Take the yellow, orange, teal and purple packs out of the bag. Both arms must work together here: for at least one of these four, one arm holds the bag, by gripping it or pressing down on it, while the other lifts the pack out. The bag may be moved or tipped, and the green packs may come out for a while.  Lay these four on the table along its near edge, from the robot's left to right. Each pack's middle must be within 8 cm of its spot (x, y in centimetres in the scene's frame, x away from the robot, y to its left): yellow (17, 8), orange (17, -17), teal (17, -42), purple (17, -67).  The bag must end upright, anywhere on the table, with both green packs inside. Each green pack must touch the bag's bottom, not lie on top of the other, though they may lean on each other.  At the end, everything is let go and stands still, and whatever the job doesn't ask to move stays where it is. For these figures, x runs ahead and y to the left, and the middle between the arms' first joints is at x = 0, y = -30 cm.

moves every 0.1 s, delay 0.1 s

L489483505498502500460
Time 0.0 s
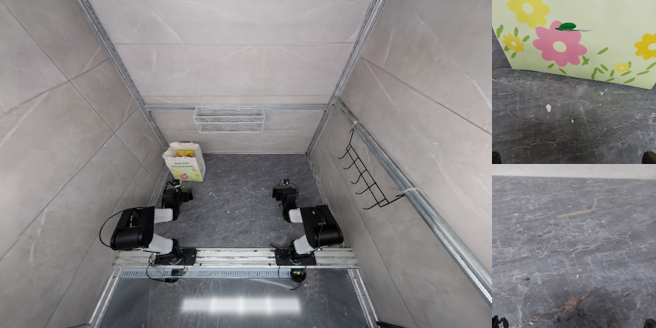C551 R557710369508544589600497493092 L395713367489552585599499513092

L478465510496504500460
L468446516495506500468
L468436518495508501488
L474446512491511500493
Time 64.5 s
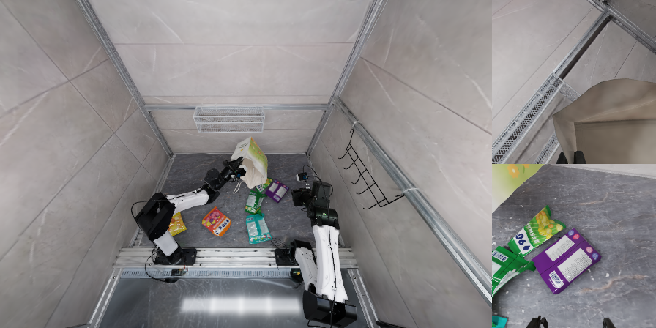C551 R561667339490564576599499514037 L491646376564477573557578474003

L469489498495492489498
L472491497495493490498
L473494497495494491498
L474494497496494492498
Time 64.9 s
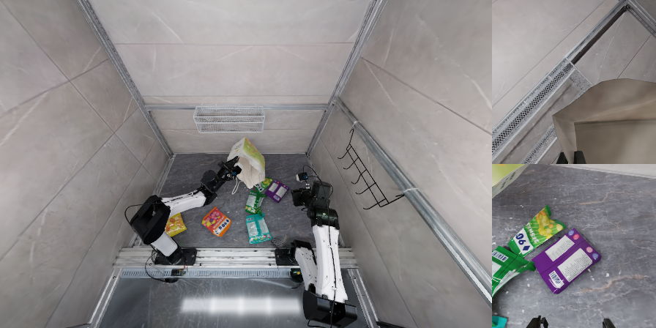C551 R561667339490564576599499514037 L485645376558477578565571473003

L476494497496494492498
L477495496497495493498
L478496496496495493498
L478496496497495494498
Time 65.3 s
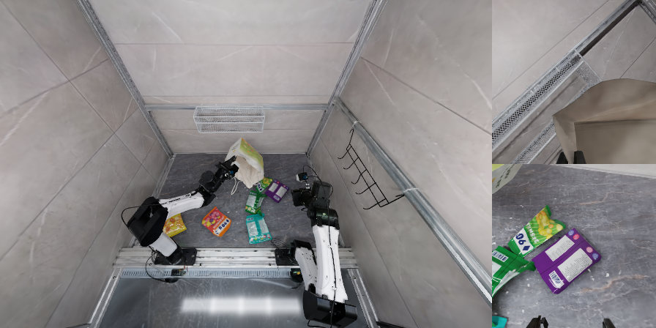C551 R561667339490564576599499514037 L481645376553477582569567474003

L481495496497496495498
L484496496498497496498
L487498496498498497498
L488499496498498498498
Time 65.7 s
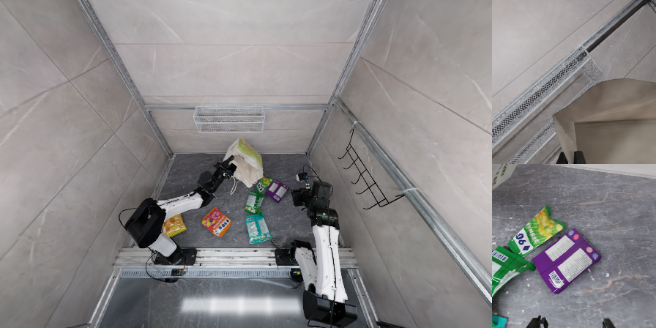C551 R561667339490564576599499514037 L479644376550476583572564475003

L489500496
L489500496
L491499497
L494499498
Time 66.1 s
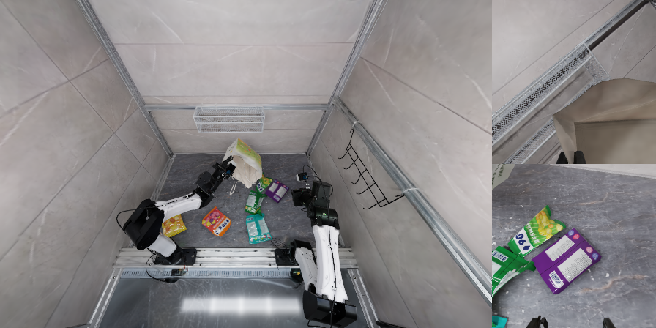C551 R561667339490564576599499514037 L477644375549476584573563475003

L498501500
L500503500
L501503501
L501502500
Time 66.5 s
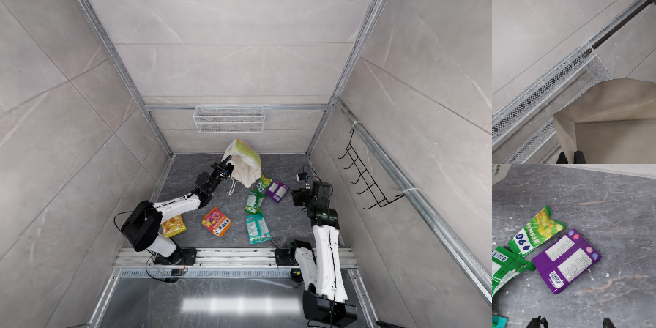C551 R561667339490564576599499514037 L476643375548476584574562475003

hold
hold
hold
R502507503502495495514 L490507503498496494498
R503513507504490490514 L479513505496493489498
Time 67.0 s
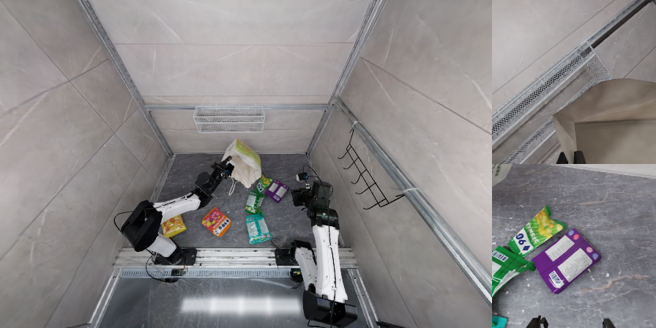C551 R561667339490564576599499514040 L476644375548477585574562475003

R503519510505485486508 L470517507494489484498
R504525511506483484500 L465514508495487480498
R504524512507481483500 L464512508496486478498
R504524513508480482500 L464513509497486477498
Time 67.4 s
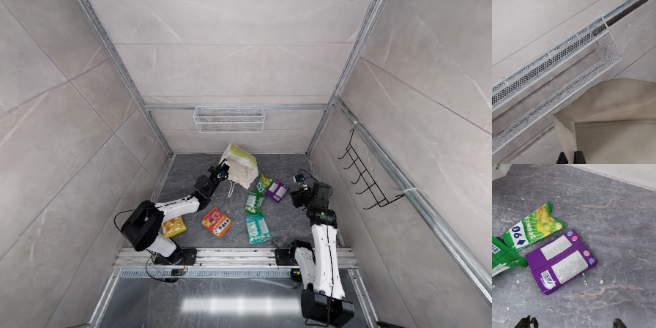C551 R561672341487563577596487526051 L468650376537479591583552478003

R503524513509480482500 L464518510496486477498
R503524512510480482500 L465522510496486478498
R503524512510480482500 L465525509496486478498
R503523512511480481500 L465526509497485478498
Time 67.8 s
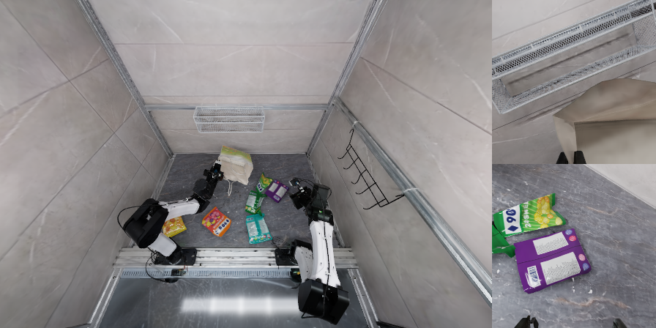C551 R562679344484561577586470542051 L457657379519480596594533489003

R503524512511480481500 L465525508497485478498
R503525511511480481500 L465523508497484478498
R503526511511481482500 L465520507498484478498
R503526511512481482500 L466519507498484479498
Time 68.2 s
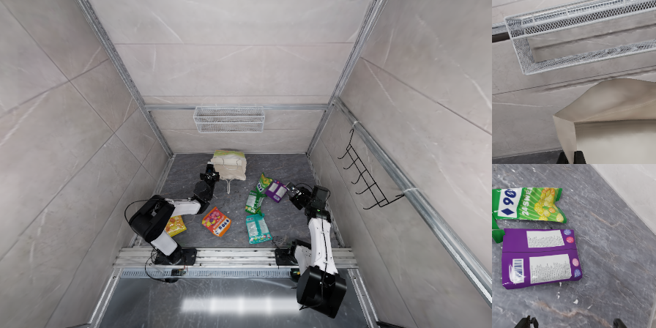C551 R563686348480558579570453553051 L447664381499483599599514503003

R502526510512481482500 L466520508498484479498
R502526510513481481500 L466520508497484480498
R502525510513482481500 L467519508497484480498
R503526509513482481500 L468519509496484481498
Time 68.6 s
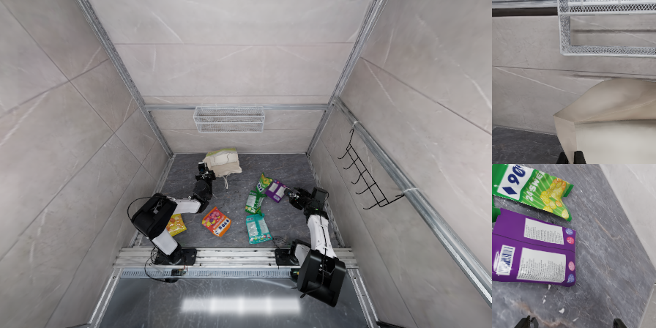C551 R564694351475555580551437559051 L436668383479487597598494520003

R503526509514482482500 L479516508496489487498
R503526508514483482500 L490511508497493492498
R502526506513484484500 L499508506498497497498
R501523504512487486500 L503505506
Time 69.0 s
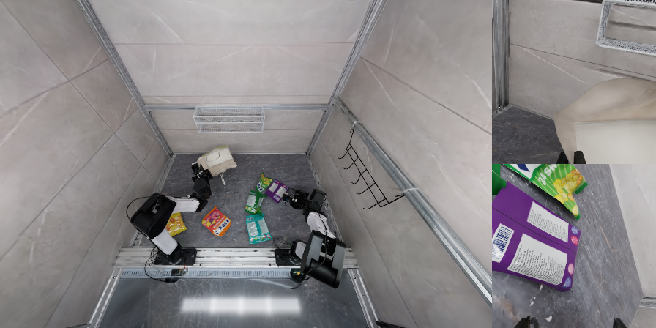C551 R565703354471552580529425559051 L429671383467493594593482531003

R501519503510490489500 L504504506
R500515500508492491500 L505504507
R500513499505495495500 L504504506
R499514496503497497500 L503503503
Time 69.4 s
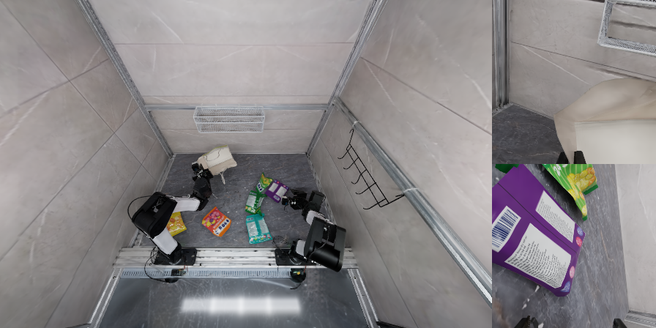C551 R566707357469548582514417554051 L430672385466494594593481532003

R498516494 L502502501
R498517492
R498517492
R498516492
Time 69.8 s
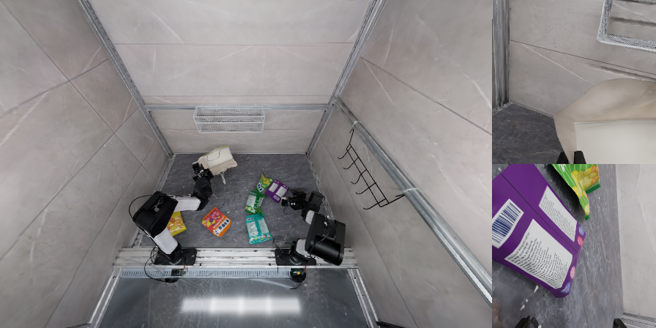C551 R566710357469547583511415552051 L430673385466495594593482532003

R498514492
R498511492
R498510492
R498510491497499502500
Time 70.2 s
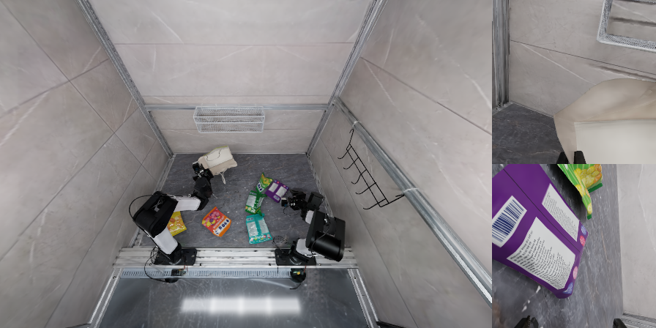C551 R566711358469546583510415551051 L430673385466495594593482532003

R497511490497499503500
R497510491497500502500
R497507494498500502500
R499502498
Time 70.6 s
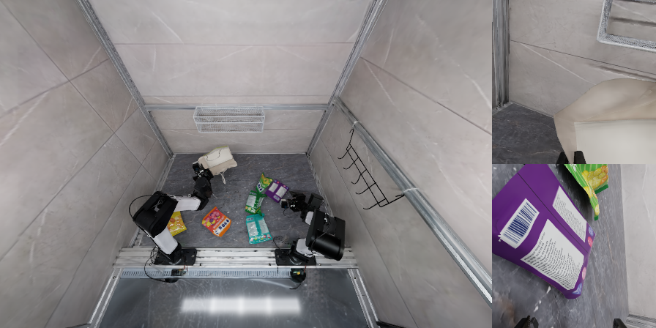C551 R565713355468547582512416553051 L430673385466495594593482532003

hold
hold
hold
hold
R496495506492502499483
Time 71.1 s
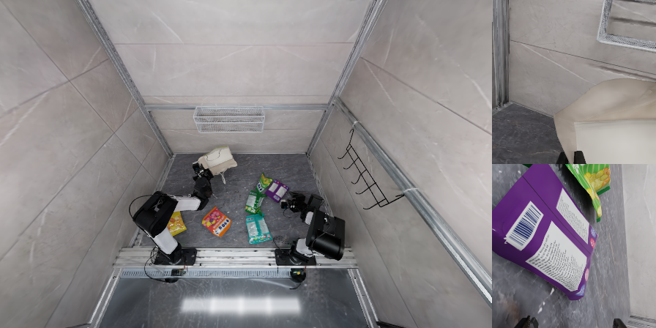C551 R565713355467547582512416553051 L430673385466495594593482532003

R491491511484504497483
R489487517478506495490
R490488516474509493500
R494501509470512493500
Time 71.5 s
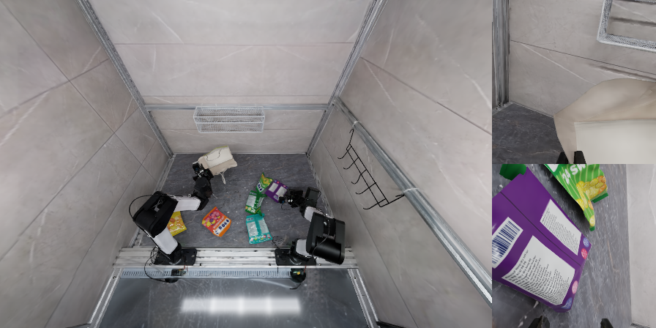C551 R561708361468555577509421560035 L430673385466495594593482532003

R495509503467513492500
R496514501466514491500
R496515500466514490500
R496515500467514489500
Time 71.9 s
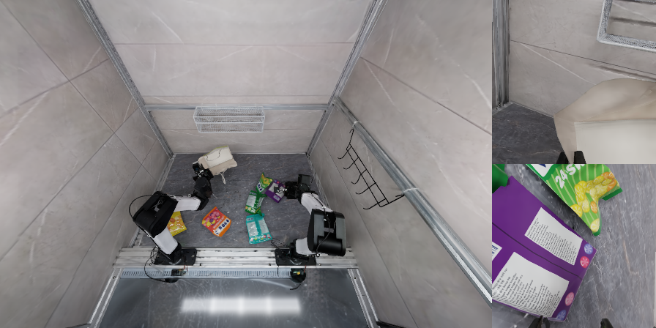C551 R557707367476574563510437577035 L430673385466495594593482532003

R496515500468513488500
R496517499469513487500
R496518498470513486500
R497521496473512487500
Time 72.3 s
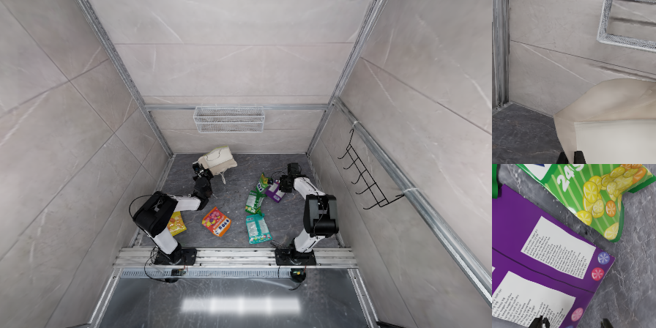C551 R553710373487590542513459590035 L430673385466495594593482532003

R499521494477510488500
R503516489483508490500
R505513487489505492500
R506510488493503494500
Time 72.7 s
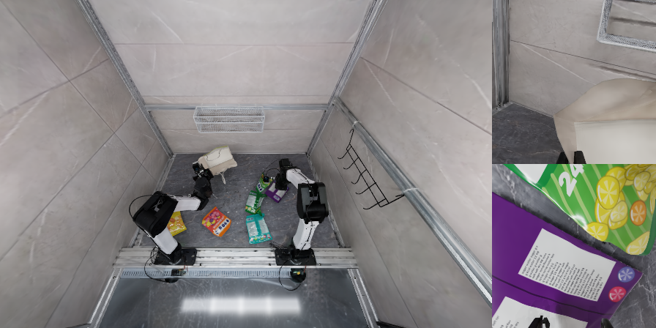C551 R551717375495597525519476595035 L430673385466495594593482532003

R504510492495502495500
R503513492495501495500
R503514492496500495500
R503511492496500495500
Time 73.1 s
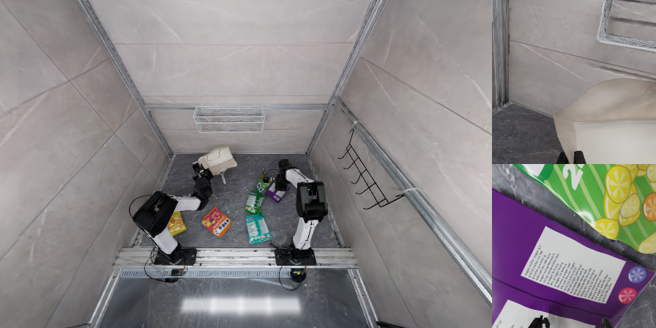C551 R551719374497597523520478595035 L430673385466495594593482532003

R503511492497500495500
R503511493497500495500
R502512492497500496500
R502510492496500496500
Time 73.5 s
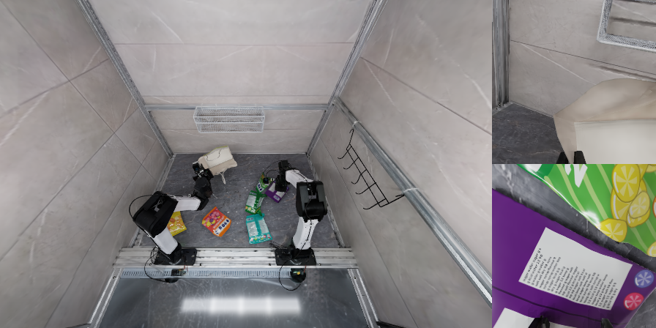C551 R552721374497597524520477595035 L430673385466495594593482532003

R502507492496500496500
R502506492496500496500
R502506492496499496500
R502506492496499496500
R502506492496499496500
R502505492496499496500
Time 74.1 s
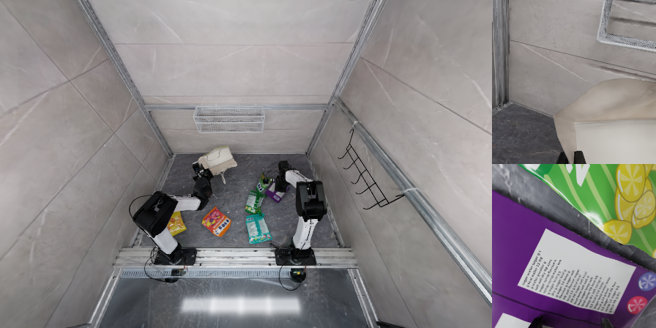C551 R552722374498597523521478595035 L430673385466495594593482532003

R502505492496500496500
R502504493497500497500
R502503494497500499500
R501503494
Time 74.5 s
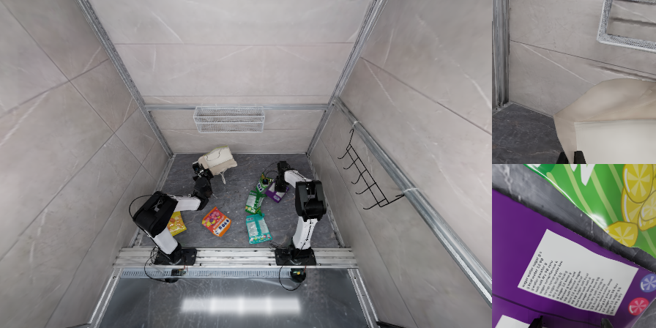C551 R552723374500597523519477595035 L430673385466494594593482532003

R501503495
R501502495
R501502496
R500502497
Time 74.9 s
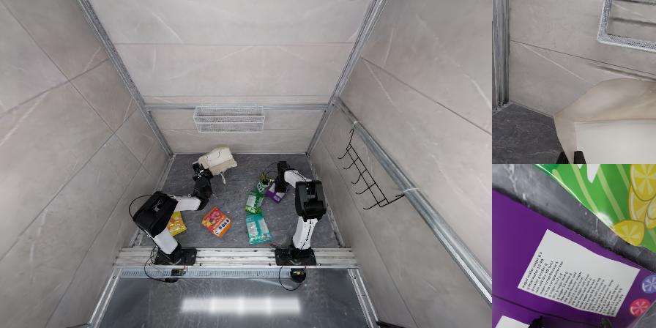C551 R552723373501598522519478596034 L430673385466494594593482532003

R500502498
R500501498
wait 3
R499503499497500499500
R499505499494500499500
R504506497492500499500
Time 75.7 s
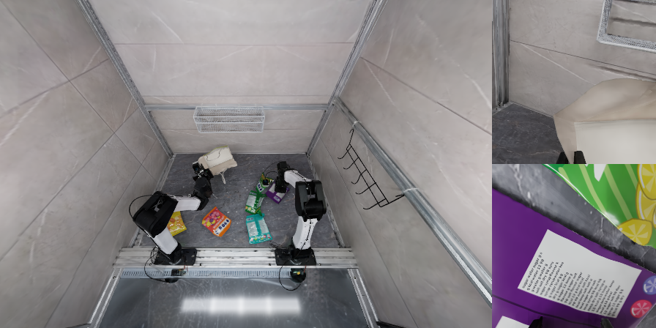C551 R552723373501598520519480596034 L430673385466494594593482532003

R508507494492501499500
R518506487494502499500
R527506481495503499500
R535505472496505499500
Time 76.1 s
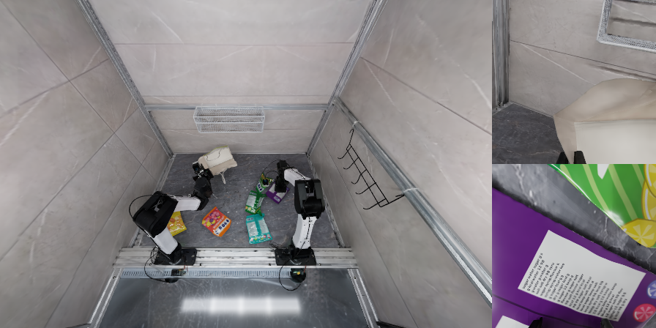C551 R553724372500599516520484597034 L430673385466494594593482532003

R538505466496506498500
R533506459496508498500
R527507456496510498500
R518507465497508498500
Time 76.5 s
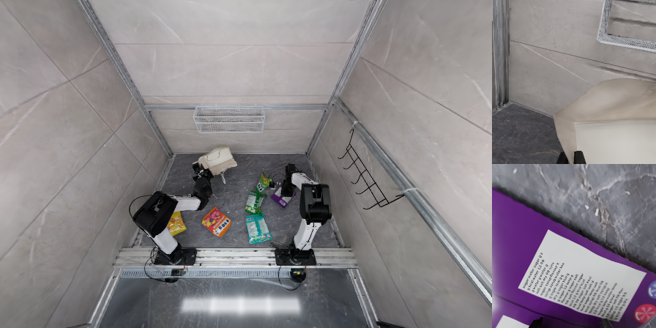C551 R562723363500599516527485595034 L430673385466494594593482532003

R516506462496509498500
R515506459496512498500
R514506461496512498500
R515506456495513498500
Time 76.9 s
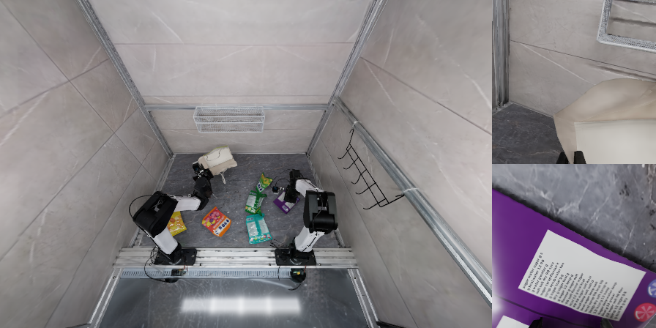C551 R565724353501599516535484592034 L430673385466494594593482532003

R515506454496514498500
R514505458495513498500
R515506454495514498500
R515506454494514498500
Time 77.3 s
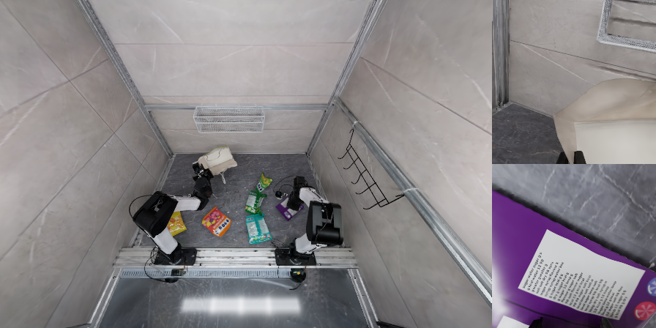C551 R568724343503599517545484588034 L430673385466494594593482532003

R513505456495513498500
R512505457494511498500
R510506461493510499500
R510505462493509499500
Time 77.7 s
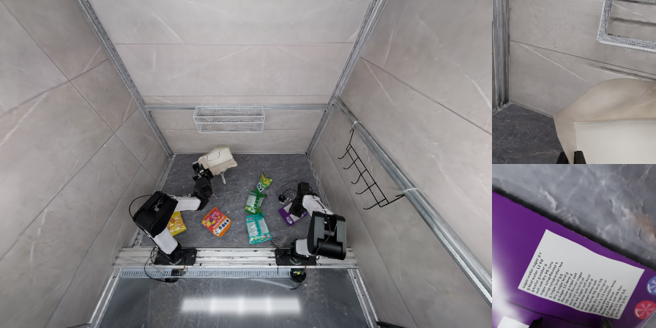C551 R571724334505598517554483582034 L430673385466494594593482532003

R508505465493508499500
R506505468493507499500
R505505472494506499500
R505504474494505499500
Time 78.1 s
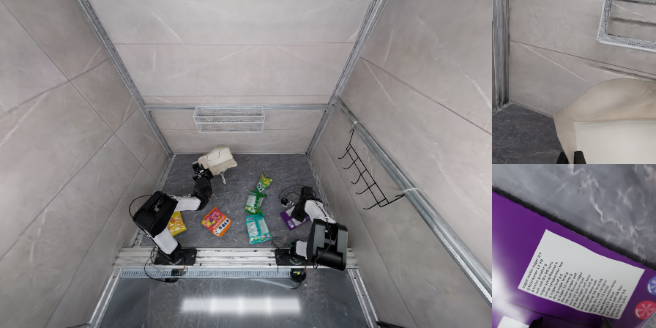C551 R573724328506599516560484579034 L430673385466494594593482532003

R504504475494505499500
R504504476494505499500
R504504476494505499500
R504503478495505499500
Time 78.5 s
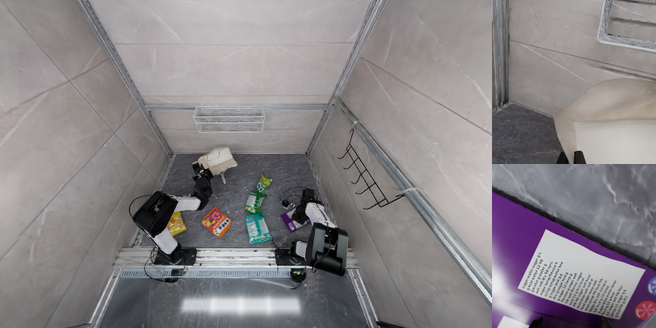C551 R574724325506599515562484577034 L430673385466494594593482532003

R503503481495504499500
R503503484495503499500
R502503486495502499500
R502503487495502498500
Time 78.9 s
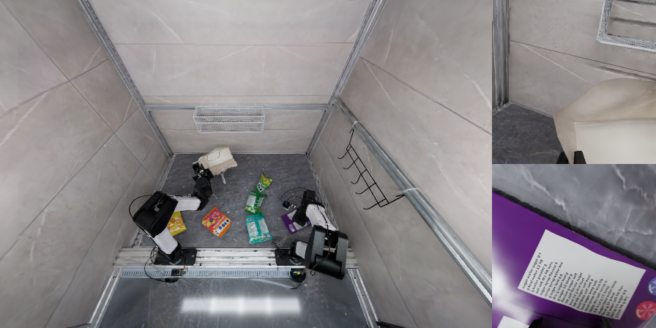C551 R574724323506599514564485576034 L430673385466494594593482532003

R502503488496502498500
R502503489496502498500
R502502489496502498500
R502502489496501499500
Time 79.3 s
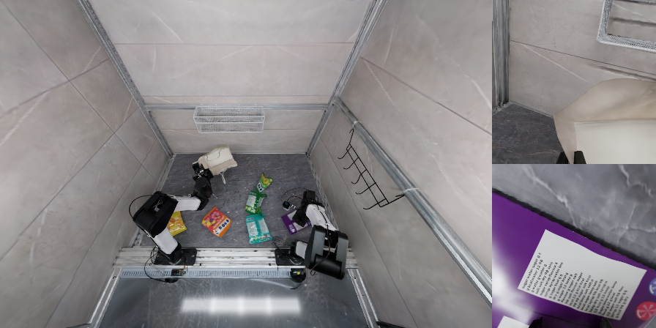C551 R575724322506599513564486575034 L430673385466494594593482532003

R502502489497501499500
R502502490497501499500
R502502490497501499500
R502502490497501499500
R502502490497501499500
R502502490497501499500
R502502490497501499500
R502502490497501499500
R502502490497501499500
R502502490497501499500
R501483492497501498500
R500464494497501498500
R488459498501502496516
R477457510509503493516
R476467513512503493509
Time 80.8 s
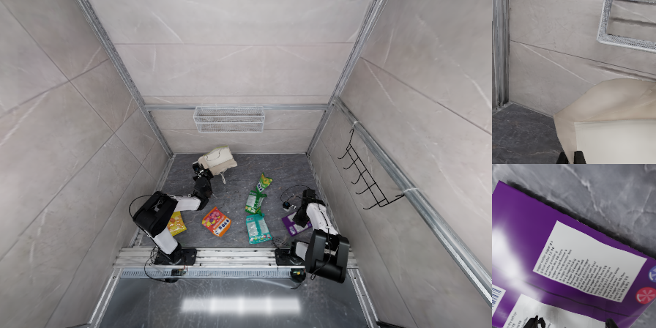C551 R572719319508599507563490577045 L430673385466494594593482532003

R474474513514506493500
R472478518517509492500
R464479522521508491500
R476482521519510494500
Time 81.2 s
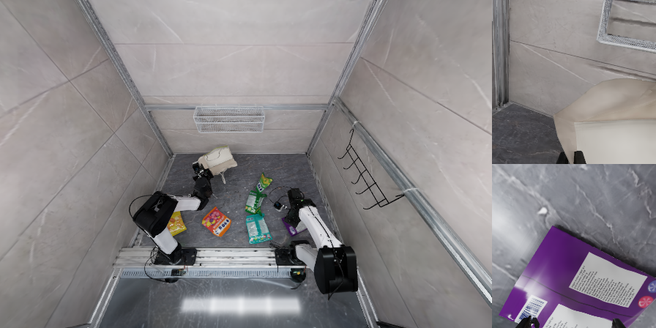C551 R560714319514598513559481579049 L430673385466494594593482532003

R476483521521512494500
R473483523523513494500
R460483525525510494500
R472484525522511497500
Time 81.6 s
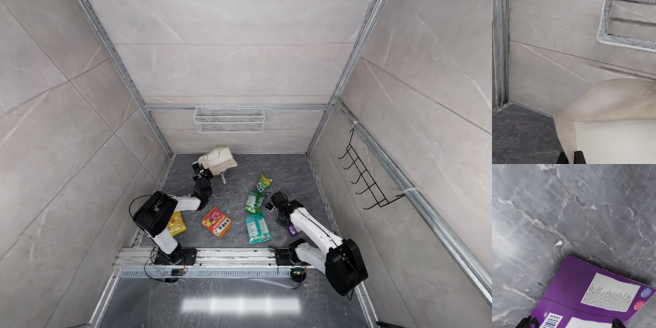C551 R551713319524594522556468576049 L430673385466494594593482532003

R469480529525512499500
R462476532527511500500
R451476532529508499500
R448478531529508499500
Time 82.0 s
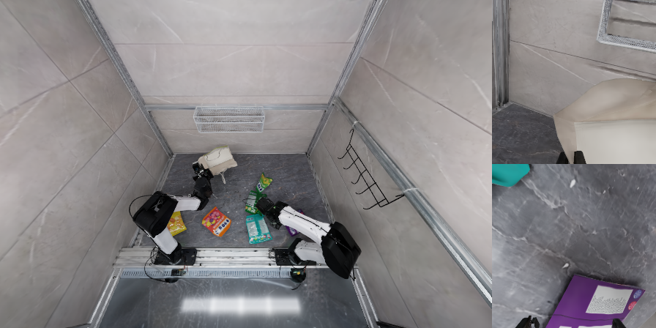C551 R542713321535588531553454571049 L430673385466494594593482532003

R449478530530509499500
R448478528530508500500
R448478526529508501500
R449478524528507500500
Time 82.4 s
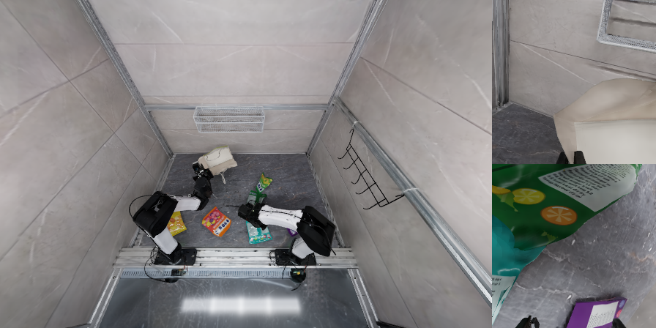C551 R528713326543578546549437561049 L430673385466494594593482532003

R449479522527506500500
R464479518522505501500
R465480516522504501500
R463479516522503500500
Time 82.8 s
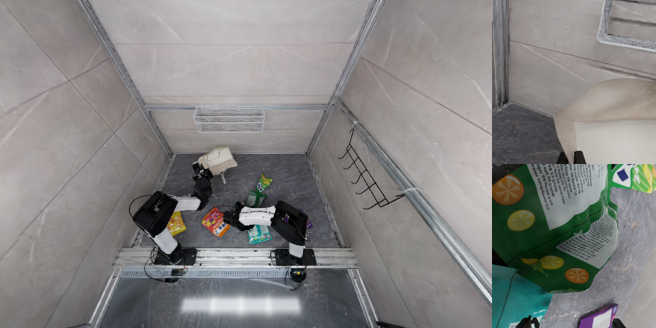C551 R515712329549567556546425548049 L430673385466494594593482532003

R452481517523502498500
R462482514519501500500
R468483513518501500500
R473482512517501500500
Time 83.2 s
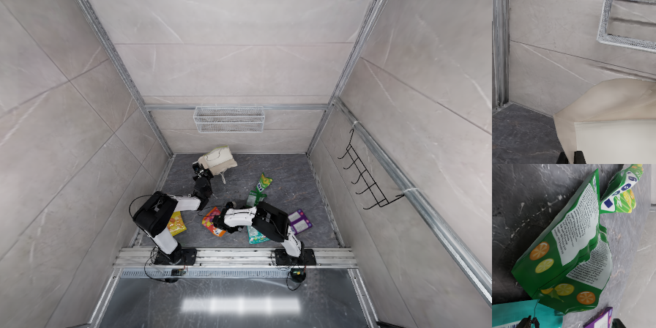C551 R503712332554556563543417537049 L430673385466494594593482532003

R468485512516500500500
R471487510515499500500
R476485509513499501500
R482483509511498502500
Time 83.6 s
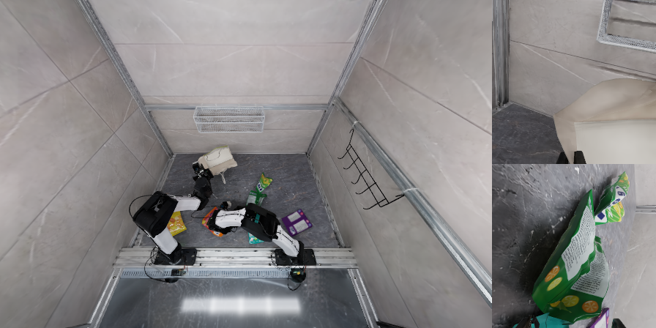C551 R496713333557548566540413529049 L430673385466494594593482532003

R486486508510498503500
R490490507508498503500
R489494506508498503500
R488495506507497504500
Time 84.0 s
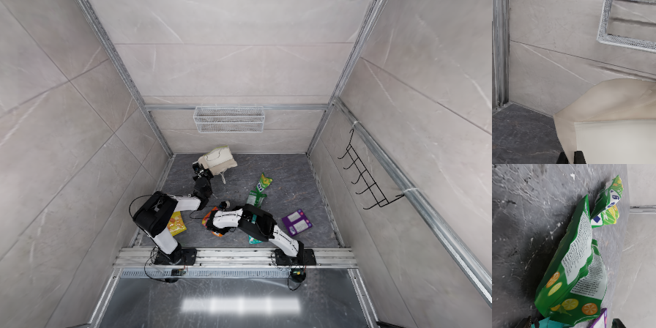C551 R495713334558545567538411526049 L430673385466494594593482532003

R488496506507497504500
R487495506507497505500
R487495506507497505500
R487494506507497505500
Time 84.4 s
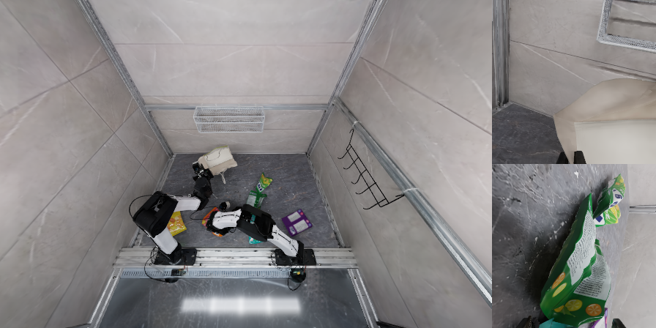C551 R495715334559544567537411526049 L430673385466494594593482532003

R487492507507497505500
R488491507507497506500
R488491507507497506500
R488491507507497506500
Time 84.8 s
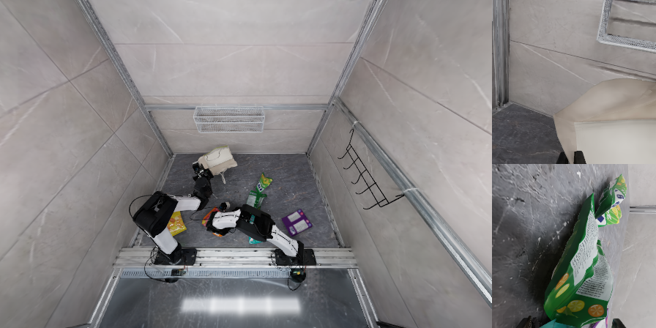C551 R495715334559544568537411526049 L430673385466494594593482532003

R489491505506498505500
R491492504504499504500
R493493503503499503500
R497495502
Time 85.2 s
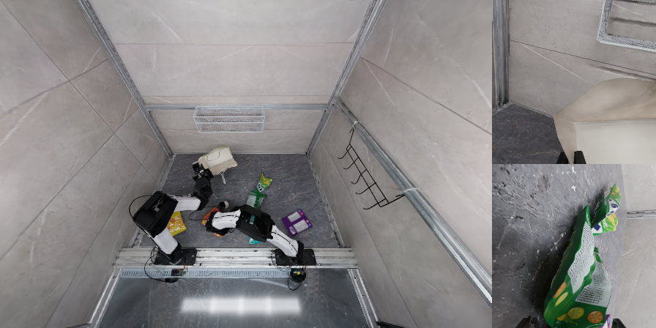C551 R492714335556543571539411522049 L430673385466494594593482532003

R500497500
hold
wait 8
R508506506499501501500
R515513511
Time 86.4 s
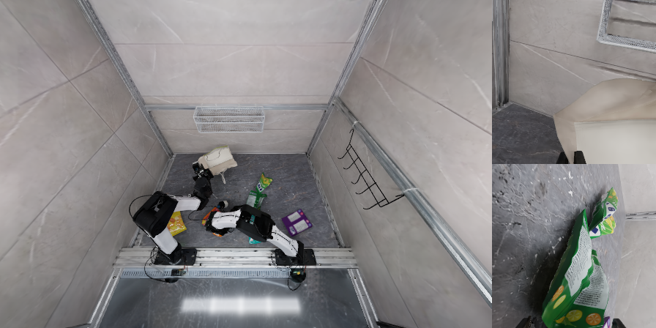C551 R492713336555542572540411521049 L430673385466494594593482532003

R521517518
R521518524
R518514529
R515511530
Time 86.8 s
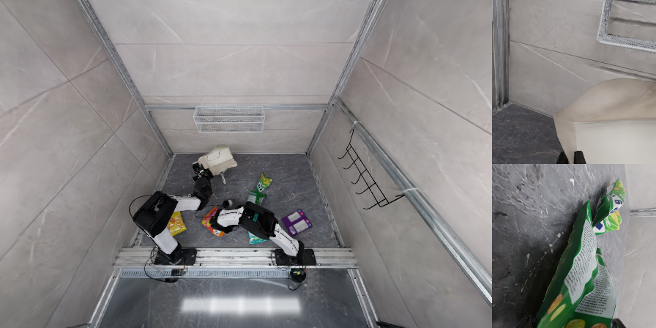C551 R499717339556543570541411522049 L430673385466494594593482532003

R510507526
R507505522
R502503515501498500460
R501502510501498500460
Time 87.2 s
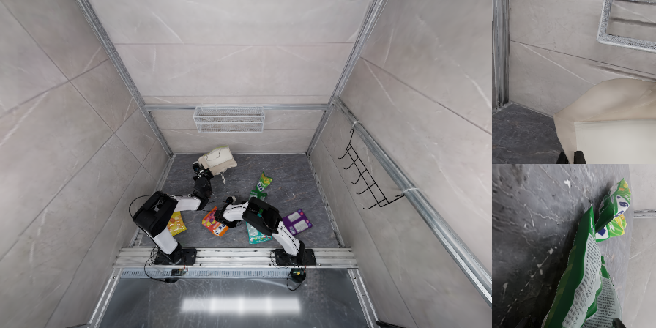C551 R502720345556545570542412523041 L430673385466494594593482532003

R501501507501499499468
R503501505501499499490
R503501505
R504501505
